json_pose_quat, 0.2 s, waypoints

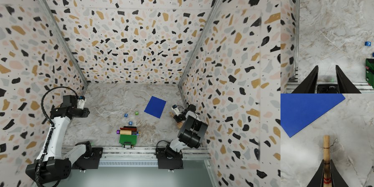R 284 -408 41, 42 20 -88, 47 -88 2, 14. L 233 334 198, 48 -1 -87, 1 -100 1, 43. Camera -133 -52 872, 64 -3 -76, 0 -100 4
{"right": {"position": [0.284, -0.408, 0.041], "rotation": [0.049, -0.941, -0.238, -0.235], "gripper": 0.014}, "left": {"position": [0.233, 0.334, 0.198], "rotation": [0.004, 0.968, 0.005, 0.250], "gripper": 0.043}}

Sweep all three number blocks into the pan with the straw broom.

{"right": {"position": [0.276, -0.394, 0.042], "rotation": [0.069, -0.933, -0.256, -0.243], "gripper": 0.000}, "left": {"rotation": [0.005, 0.968, 0.004, 0.251], "gripper": 0.044}}
